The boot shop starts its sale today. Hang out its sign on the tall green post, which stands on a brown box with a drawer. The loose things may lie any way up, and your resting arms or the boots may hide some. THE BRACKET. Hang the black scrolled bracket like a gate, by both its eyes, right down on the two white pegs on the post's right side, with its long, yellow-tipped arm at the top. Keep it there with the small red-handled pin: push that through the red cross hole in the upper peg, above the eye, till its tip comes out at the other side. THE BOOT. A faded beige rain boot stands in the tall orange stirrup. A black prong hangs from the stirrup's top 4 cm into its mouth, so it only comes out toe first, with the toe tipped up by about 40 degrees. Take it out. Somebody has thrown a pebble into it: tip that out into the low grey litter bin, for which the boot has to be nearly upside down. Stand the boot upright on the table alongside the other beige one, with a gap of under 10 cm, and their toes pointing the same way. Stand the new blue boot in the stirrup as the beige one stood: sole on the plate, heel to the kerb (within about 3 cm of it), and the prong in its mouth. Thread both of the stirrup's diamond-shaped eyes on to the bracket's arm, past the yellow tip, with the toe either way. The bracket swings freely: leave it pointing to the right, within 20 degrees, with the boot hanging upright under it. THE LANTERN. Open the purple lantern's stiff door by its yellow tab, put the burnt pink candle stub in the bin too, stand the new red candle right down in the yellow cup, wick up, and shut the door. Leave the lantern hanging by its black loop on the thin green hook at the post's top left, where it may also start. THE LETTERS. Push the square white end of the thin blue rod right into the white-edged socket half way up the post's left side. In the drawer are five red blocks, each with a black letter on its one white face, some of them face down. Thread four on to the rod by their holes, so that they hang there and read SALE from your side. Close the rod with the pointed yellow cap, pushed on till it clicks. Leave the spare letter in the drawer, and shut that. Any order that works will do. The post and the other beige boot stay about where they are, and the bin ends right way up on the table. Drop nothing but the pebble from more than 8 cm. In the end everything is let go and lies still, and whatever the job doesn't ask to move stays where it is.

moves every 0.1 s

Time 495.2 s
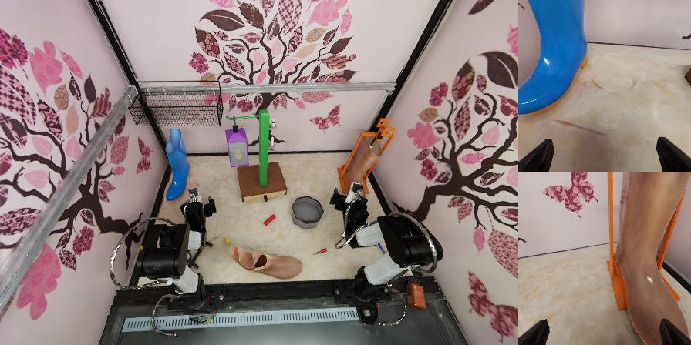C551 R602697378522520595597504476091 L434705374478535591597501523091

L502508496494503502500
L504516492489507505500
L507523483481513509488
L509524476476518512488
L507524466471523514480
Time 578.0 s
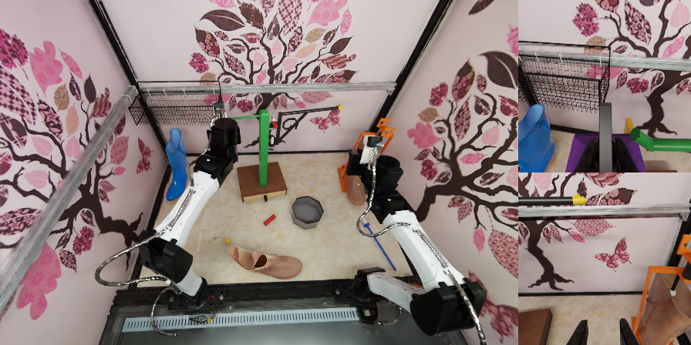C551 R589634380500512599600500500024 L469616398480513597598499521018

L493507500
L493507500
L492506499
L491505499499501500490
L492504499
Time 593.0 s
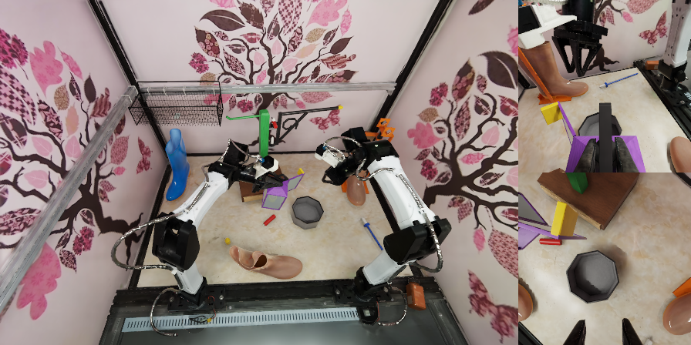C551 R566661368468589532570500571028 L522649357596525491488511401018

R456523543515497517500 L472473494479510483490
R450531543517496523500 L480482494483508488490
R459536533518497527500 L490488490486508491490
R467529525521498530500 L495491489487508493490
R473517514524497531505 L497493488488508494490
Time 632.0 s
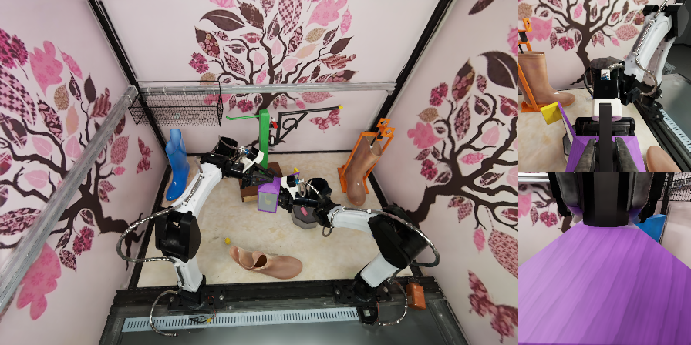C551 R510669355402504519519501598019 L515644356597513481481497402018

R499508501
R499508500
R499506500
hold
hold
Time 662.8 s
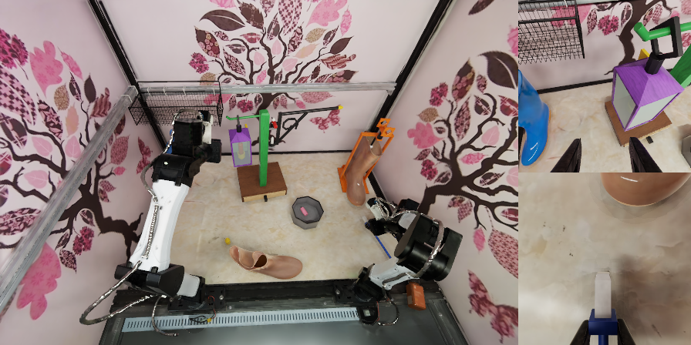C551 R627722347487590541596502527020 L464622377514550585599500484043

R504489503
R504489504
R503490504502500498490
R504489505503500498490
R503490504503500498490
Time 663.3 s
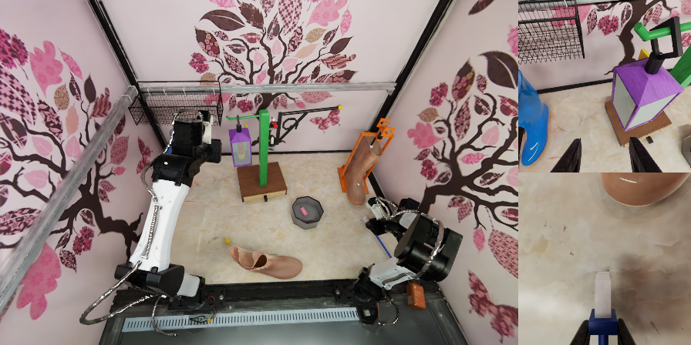C551 R627720347487591540596502527020 L464622377514550585599500484043

R502493503
R501497502
hold
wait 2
R496498503500501501490
R491497506500503503490
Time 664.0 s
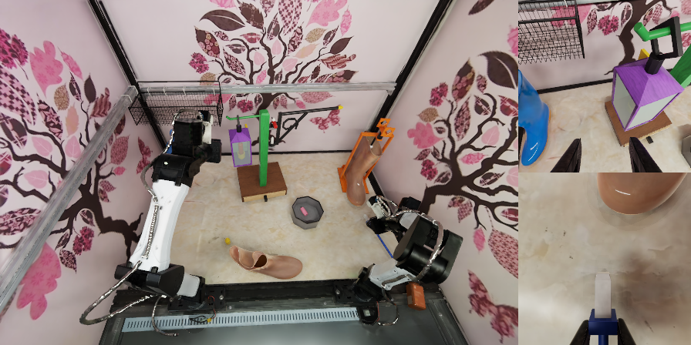C551 R627719348488590542596501527020 L464622377514550585599500484043

R479491514500503505490
R470486520501504506490
R454480526501504508490
R444476527501505510490
R435476524498507512490
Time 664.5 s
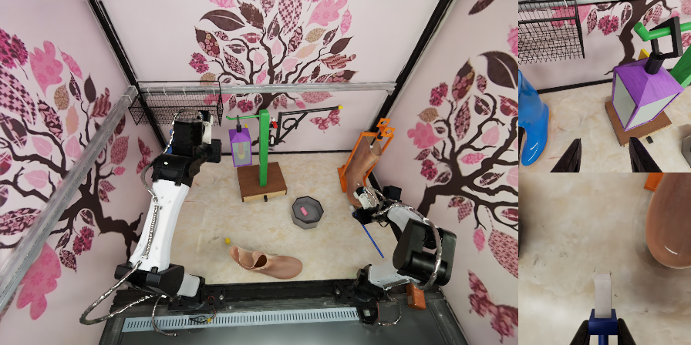C551 R609713357479588542595508529020 L464622377514550585599500484043

R432476520496510512490
R432478518493515511490
R433478518492519510490
R436478523494525508490
R438479528495530506490
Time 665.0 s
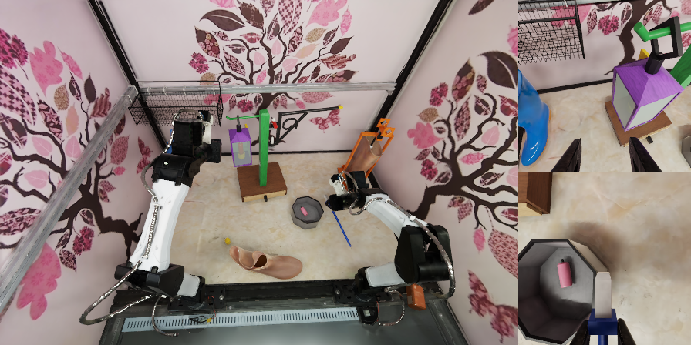C551 R577701365472587540596521520020 L464622377514550585599500484043

R440482535499535505490
R443483541503539504490
R444483543510543505490
R443480546516545506490
R441480542523548509490
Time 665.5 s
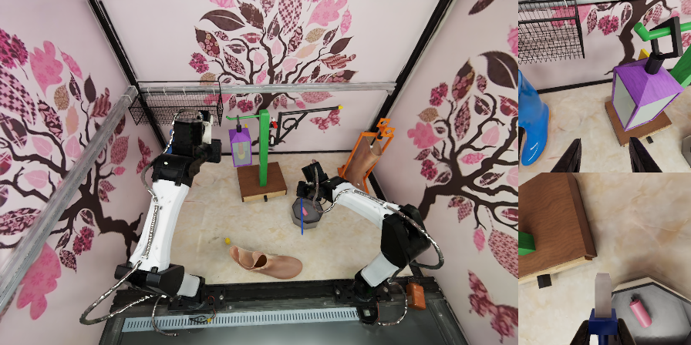C551 R546695376484584552596526487020 L464622377514550585599500484043

R441479538528549511490
R444481527533548512490
R447483518536546513490
R450484510539542514490
R452484506541538515490
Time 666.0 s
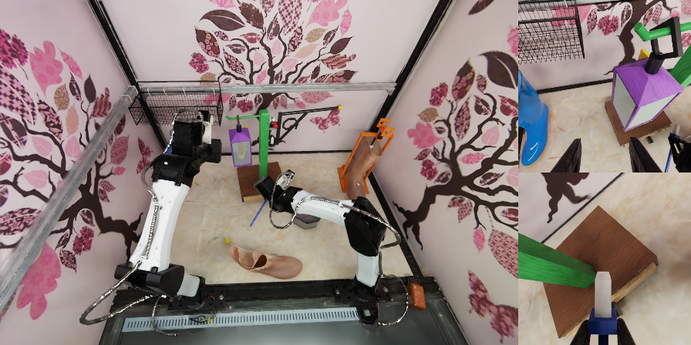C551 R516692379503561579580546461019 L464622377514550585599500484043

R450480512541533519490
R447476518540528522490
R448470528538525528490
R452466534536522531490
R462464536533521534490
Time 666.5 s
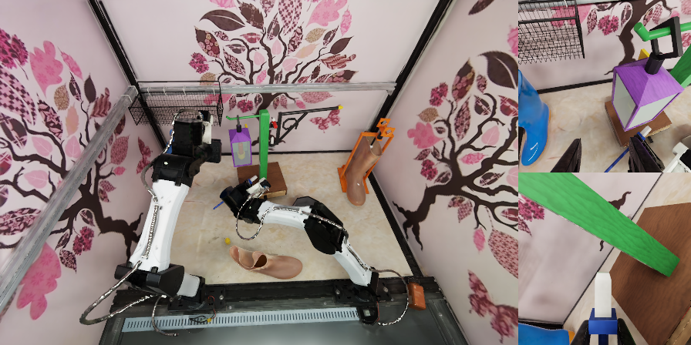C551 R488685386511527596550582471019 L464622377514550585599500484043

R470464535530519536490
R482468530528518537490
R490472526526517538490
R505483521520514530490
R516492517514511522490
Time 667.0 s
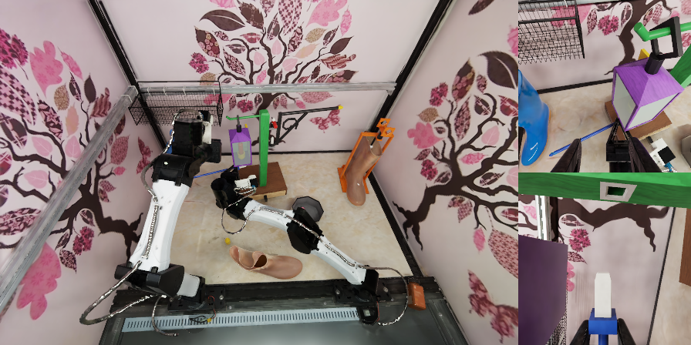C551 R477672396518503598505600496020 L464622377514550585599500484043

R525502513507508511490
R528507511503506504490
R525509506500505499490
R521495503501504500490
R514480501503503504490
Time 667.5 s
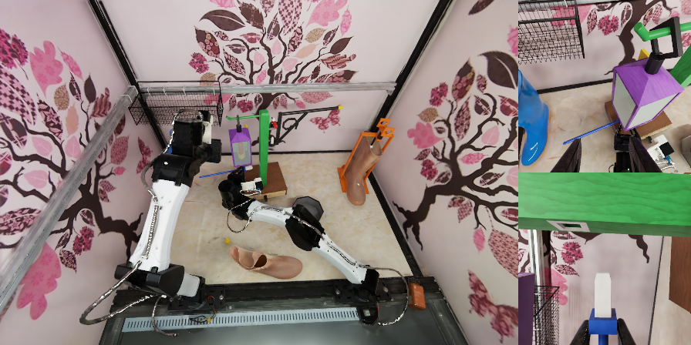C551 R484680400523503597505600496020 L464622377514550585599500484043

R511477500503502504490
R509481501503502503490
R509487501502502502490
R509491502501503502490
R509492502
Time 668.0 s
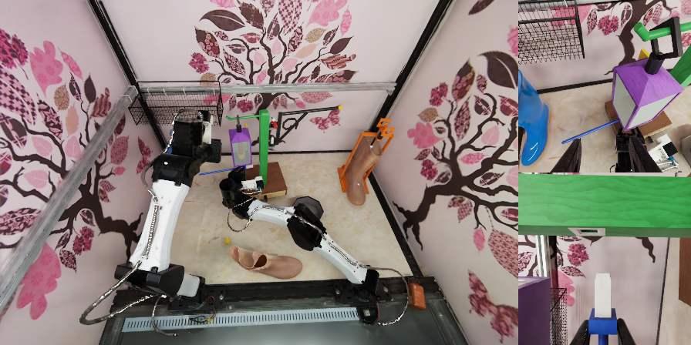C551 R485677399523502597502600498020 L464622377514550585599500484043

R508491502
R507492501
R504495500
hold
R500503499
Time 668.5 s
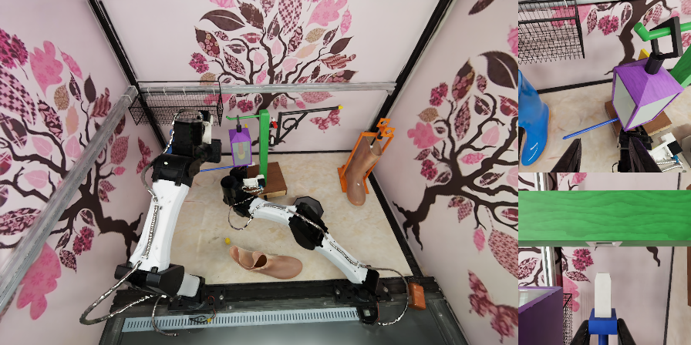C551 R487674400525501597500600499020 L464622377514550585599500484043

R499504499
R498504499
R498504500
R498503500
R498503500
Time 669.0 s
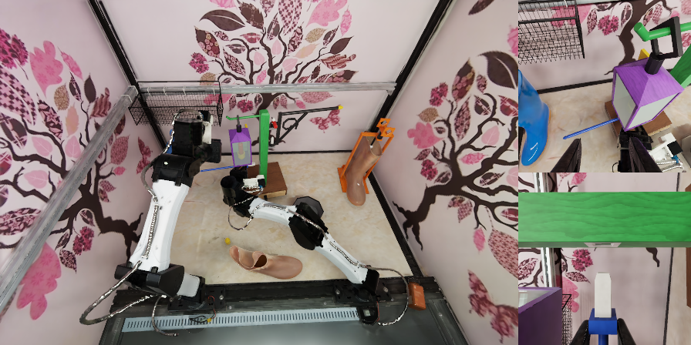C551 R487674400525501597500600498020 L464622377514550585599500484043

R498503500
R498502500
R499502500
R499502500
R499502500
R499502500
R499502500
R499502500
R499502500
R500502501
R500502501
hold
R499502500
R499502500
hold
R500501500
R501500500
R502499500
R504498500
R505498500501499500490
R507498500
R509494500
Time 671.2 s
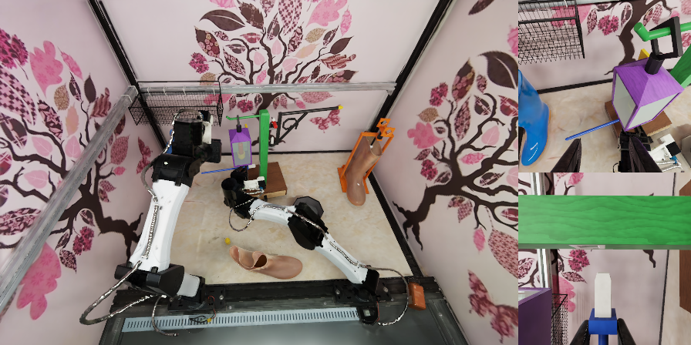C551 R487677400525502597501600498020 L464622377514550585599500484043

R510487501
R511482502
R511478502
R511475502
R509476501501500502490
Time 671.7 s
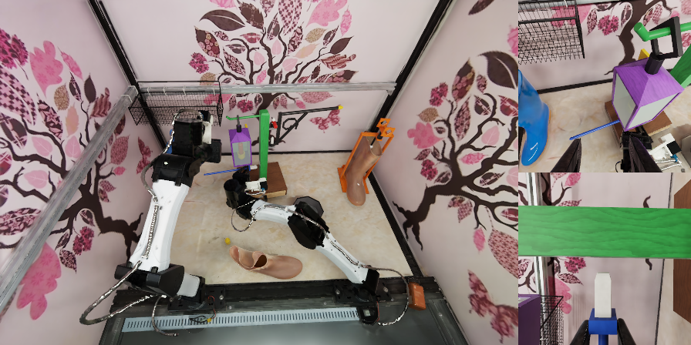C551 R489679400525502597502600498020 L464622377514550585599500484043

R508477500
R507479500
R506481500
R506482500
R506483500
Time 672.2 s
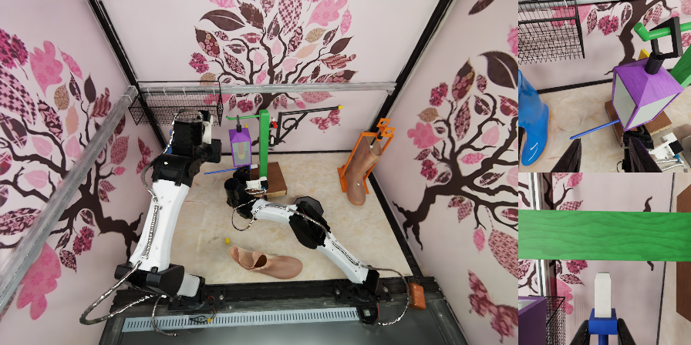C551 R490677400525502597502600497020 L464622377514550585599500484043

R505484500
R504488500
R501496500
R500504500
R499506500
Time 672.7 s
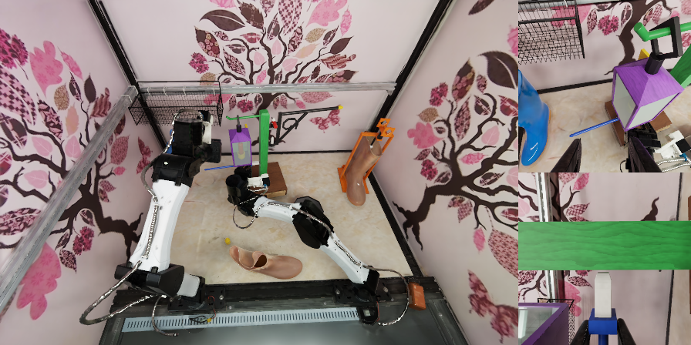C551 R491672400525501597500600499020 L464622377514550585599500484043

R499506500
R499504500
R499504500
R499504500
R499504500
R499503500
R499503500
R499503500
R499503500
R499503500
R499503500
R499503500
R499503500
R499503500
R499503500
R499503500
R499503501
R500502501
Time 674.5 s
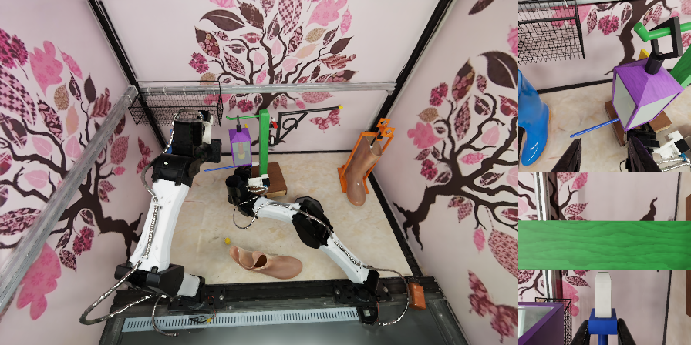C551 R491674400525502597501600498020 L464622377514550585599500484043

R500501501
R501499501
R501499501
R502499501
R502499501
R502499501
R502499501
R502499501
R502499501
hold
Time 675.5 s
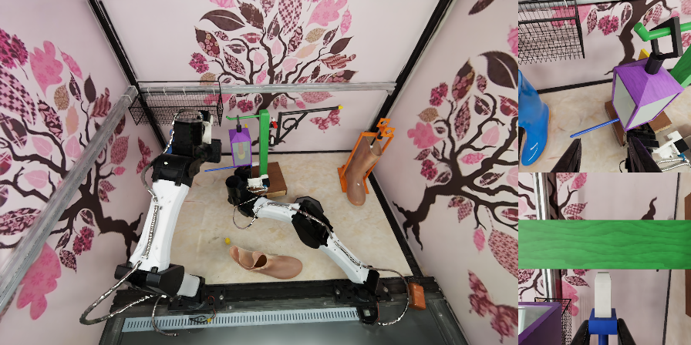C551 R491674400525502597501600498020 L464622377514550585599500484043

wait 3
R500497500
R500497500
R500497500
R500497500
R500497500
R500498500
R500498500
R500497500
R500497500
R501496500
R501495499
R501494499
R502494499
R502494499
R502494499
R502494500
R502494499
R502494499
